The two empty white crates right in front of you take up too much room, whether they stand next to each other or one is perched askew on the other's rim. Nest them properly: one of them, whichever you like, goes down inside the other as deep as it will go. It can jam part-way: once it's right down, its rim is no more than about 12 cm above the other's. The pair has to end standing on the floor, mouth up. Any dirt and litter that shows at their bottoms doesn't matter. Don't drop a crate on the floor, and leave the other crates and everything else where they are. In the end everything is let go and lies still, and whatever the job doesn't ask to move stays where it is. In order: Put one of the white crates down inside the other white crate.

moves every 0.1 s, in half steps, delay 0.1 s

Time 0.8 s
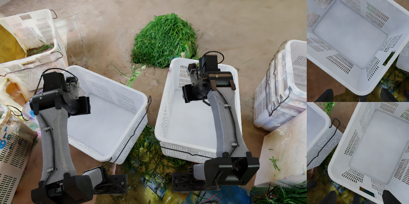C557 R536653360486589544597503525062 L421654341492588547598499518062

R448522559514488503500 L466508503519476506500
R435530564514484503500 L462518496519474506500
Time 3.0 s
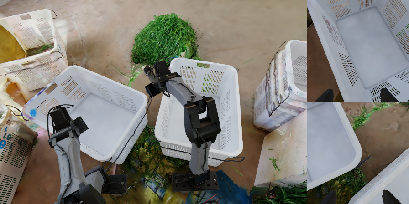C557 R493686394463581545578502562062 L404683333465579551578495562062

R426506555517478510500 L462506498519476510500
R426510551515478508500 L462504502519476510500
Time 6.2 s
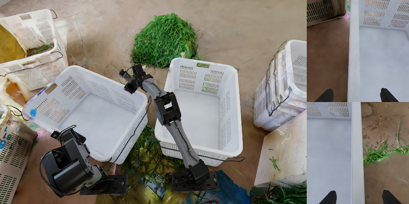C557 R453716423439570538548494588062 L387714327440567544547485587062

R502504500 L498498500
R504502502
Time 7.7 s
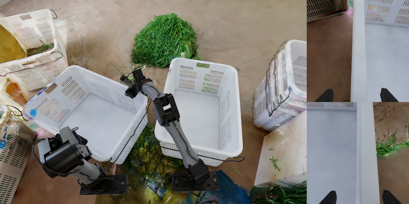C557 R454727421440573534547497588062 L387721327440567543546485588062

R490488519512500505500 L495512506
R492496519510500505500 L498516504
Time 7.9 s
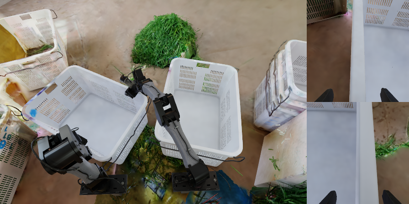C557 R453727422440572534547497588062 L387722327439567543546485588062

R494502518510500505500 L495514506
R494506516510500505500 L495514508
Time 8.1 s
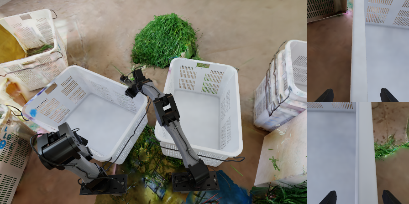C557 R453728422440572535547497588062 L387723327439567543546485588062

R495504514508500503500 L497508506
R497506510506500503500 L497502506
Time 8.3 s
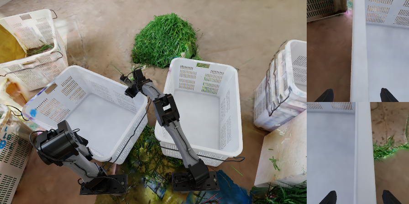C557 R453727423439571536547496588062 L387725327439567543546485588062

R497506508 L498498504
R497506508
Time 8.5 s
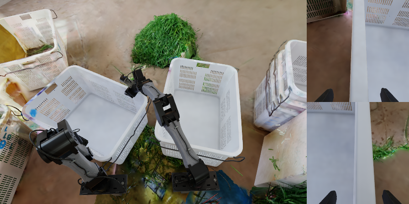C557 R453727423439571536547496588062 L387724328439566544546484587062

R497506508 L502504500
R497506508 L502506500
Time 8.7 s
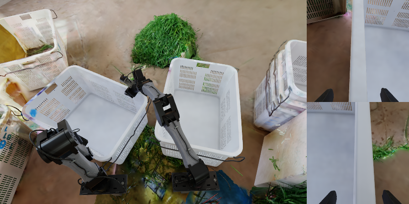C557 R453727423439571536547495588062 L386724328438565544546484587062

R497506508 L502506500
R499506506 L502506500
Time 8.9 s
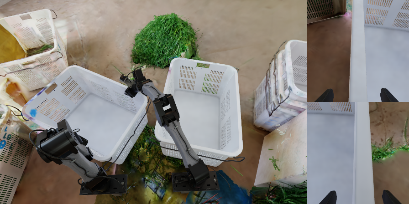C557 R453727423439570537547495588062 L387724328439566544546484587062

R500508502
R502508500
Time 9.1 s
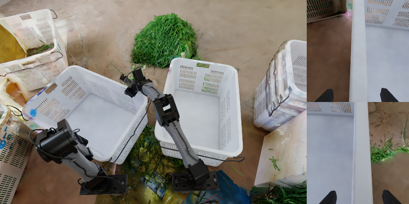C557 R452727424438569537547494588062 L387725328439566544546484587062

R502510498
R504510498
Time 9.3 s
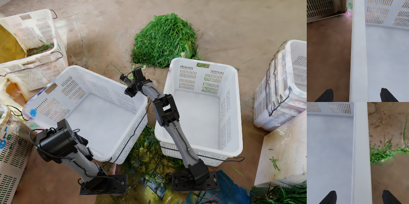C557 R452727424438569537547494588062 L387725327439566544546484587062

R504510498
R504510498498502498460 L500498502500500500460
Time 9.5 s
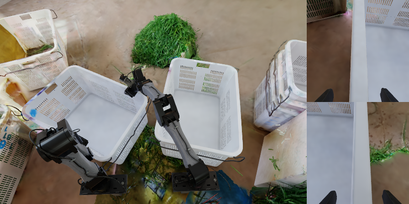C557 R452727424438569537547494588062 L387725327439566544546484587062

R502508498498502498460 L500500502500500500460
R503512492496500498460 L500498502500500500460
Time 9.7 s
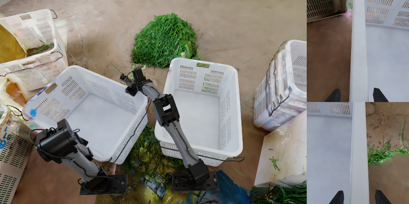C557 R453726426437567539546492588025 L387724329440565546548483586024

R503514488492502497475 L495502489496496502476
R507518493490508497481 L493502487496494502481
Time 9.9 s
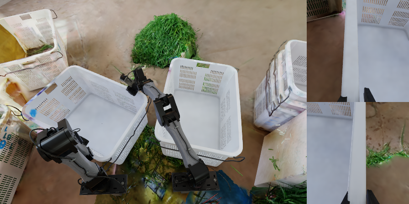C557 R452726425436567538544491589020 L388724329441565547548482586020

R507518493490508497480 L493502487496494502480
R507518493490508497480 L493502487496494502480
R509504493492508499490 L493488487496494504490
R509490493492508501490 L493472487497494506490
R513458493495510506490 L495440487499496510490
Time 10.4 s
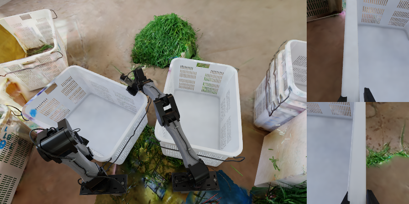C557 R452726425436567538544491589020 L388724329441566546548483586020

R513428491497510510490 L497406490504496517490
R515382493501512510490 L486360503510500521490
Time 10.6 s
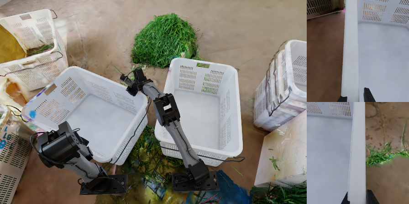C557 R453726423436568536544494589020 L390722326442569543547485587020

R516336500505514513490 L474328519514504524490
R513338513511514511490 L468350535518506522490
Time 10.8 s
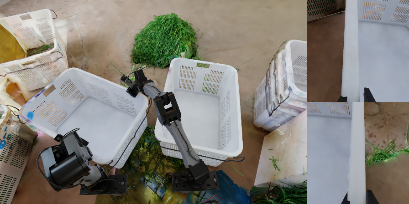C557 R454726419435569532544499590020 L391716322441570540547490588020

R508340525517514510490 L465378549524506521490
R504346537521512510490 L464400557530506521490
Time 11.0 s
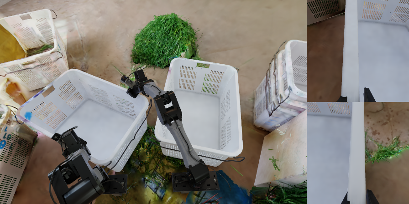C557 R454724418436570531545502589020 L391712321441571538547492588020

R504348539523512510490 L464404559532506521490
R504348539523512510490 L464404559532506521490
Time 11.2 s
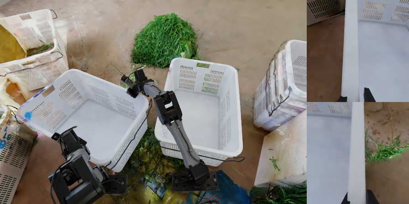C557 R454724418436570531545502589020 L391712321441571538547492588020

R506348541523512508490 L462404558532506523490
R504350539523512510490 L464408555532504523490
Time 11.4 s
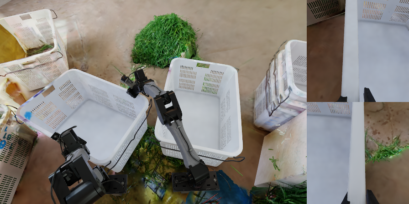C557 R454724417436571531546502589020 L390711322442572538547492588020

R502354538525510511490 L466414553532504523490
R500360540525510511490 L466418553532502523490
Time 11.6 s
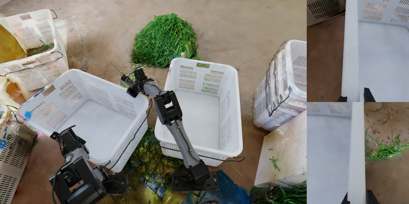C557 R455722417437572531546502589020 L390710322441571538548492588020

R505324533527514513490 L456380556530508521490
R501336532527512515490 L460388552528508519490
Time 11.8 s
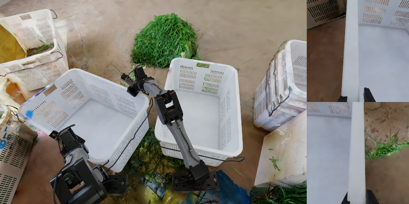C557 R456718417440573532548501588020 L389707323441570540549492587020

R495356532526510517490 L465402547528506517490
R493336533530510519490 L463386545527508515490
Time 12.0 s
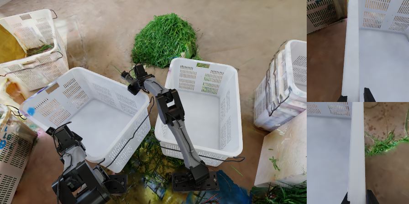C557 R459711416443575534553502585020 L387700326441568543552492585020

R484358535532506521490 L468406537525506511490
R490340523530510519490 L458386540523510510490
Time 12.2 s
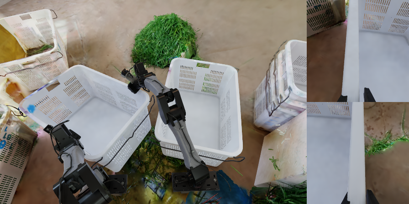C557 R460709415444576534554502584020 L386697326442569544554492584020

R485352529534508520490 L464408537527506511490
R490338521534512520490 L456392542527510511490
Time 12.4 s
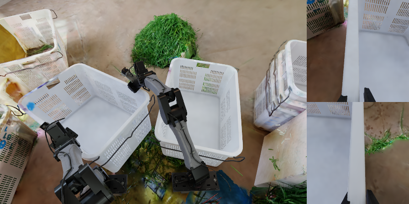C557 R461704413445576535556502583020 L385693327444569545556492582020

R485356529534508520490 L462408540527508511490
R483360526534508522490 L462408538525508513490
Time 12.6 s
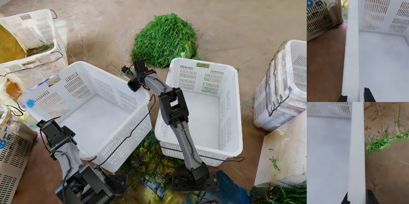C557 R462699412447576538559501581020 L383688328446569548559491580020

R483366530534508522490 L462412540527506513490
R483384532532506519490 L466426537525504511490
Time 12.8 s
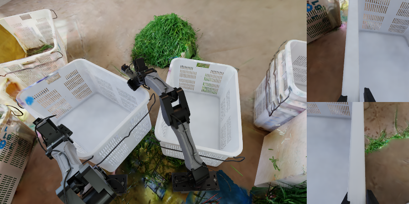C557 R462696411447576539560501580020 L382686328446569549560491580020

R478394536532504519490 L468438535525502511490
R478404540532502519490 L472448535525502511490
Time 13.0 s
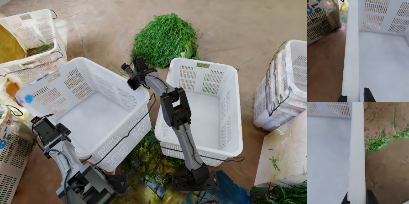C557 R462695411447575539561501580020 L382684328446568549561491579020

R478408540532502519490 L474452536525500511490
R480408542532502519490 L474452536525500511490
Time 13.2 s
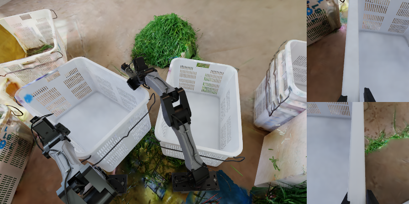C557 R462695411447576539561501580020 L382684328446569549561491579020

R480408542532502519490 L474452536525500511490
R480408542532502519490 L474452536525500511490
R478412542532500519490 L474454534525500511490
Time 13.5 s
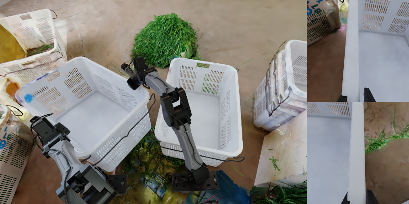C557 R462692411448575541561500579020 L381683329447568551561489578020

R476422540530500519490 L477458530523498510490
R476434538528498517490 L479464524519498510490
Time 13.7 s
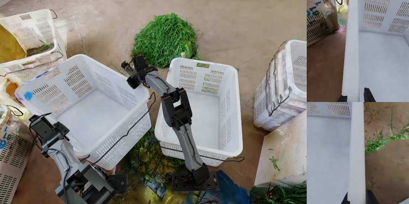C557 R463690412448574543562498578020 L381682330447567553562488578020

R474448536524498517490 L480468520517496510490
R474456534522496516490 L482472516515496510490
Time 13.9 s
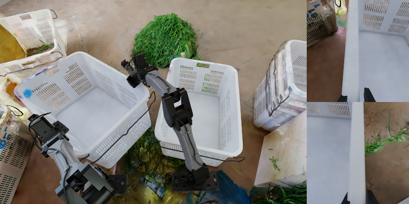C557 R463689412448573544562498578020 L380682331447566554562487577020

R477460532522496516490 L482474514513496509490
R477460532523496514490 L483474512513496509490
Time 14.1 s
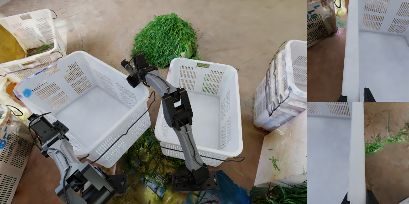C557 R463689412448573544562498578020 L380681331447566554562487577020

R477460532523496514490 L483474512513496509490
R479442524522502516490 L474460517513500509490
R482424518524506517490 L466446521513504509490
R485400507524512517490 L453424527513510511490
R488374499528516517490 L445408527511516515490
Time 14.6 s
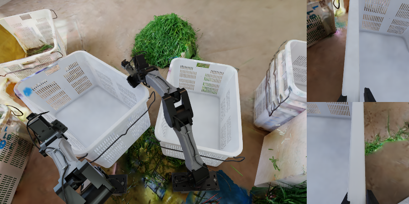C557 R463687411449573545565499576020 L378679333449565556563484576021

R489338491532522517490 L436390534510524519490
R494316483536528518490 L429378541510530519490
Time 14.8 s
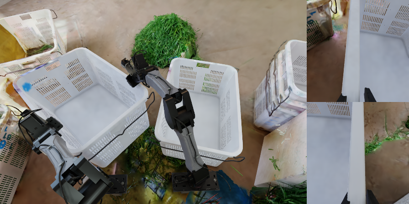C557 R463678408451571551570498571020 L373670336452563562569483571021

R491348493533520515490 L444408533508524519490
R499346486531524513490 L452414533506526517490
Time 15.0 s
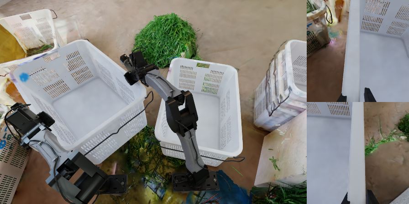C557 R463669406453568556574497567020 L369662340455559567573482566021

R504348476529526511490 L454420534502528516490
R515348453521534510490 L454414538494536516490
